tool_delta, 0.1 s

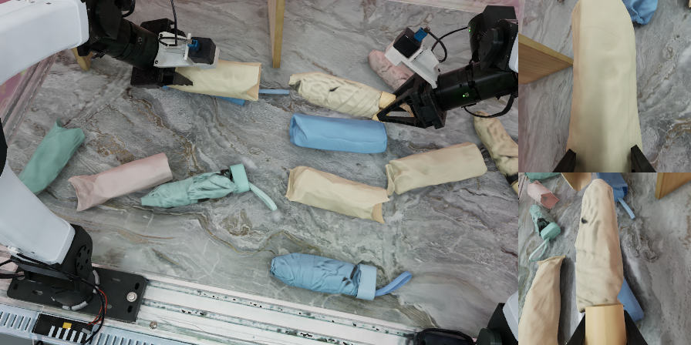R 218 615 450, -77 63 10, 37 31 87, 26. L -112 584 507, 58 77 26, -15 41 -90, 38. Camera 706, 1 88 47, 100 -1 0

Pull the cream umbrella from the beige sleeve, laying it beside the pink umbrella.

R514533510475507513474 L476520493504502500462
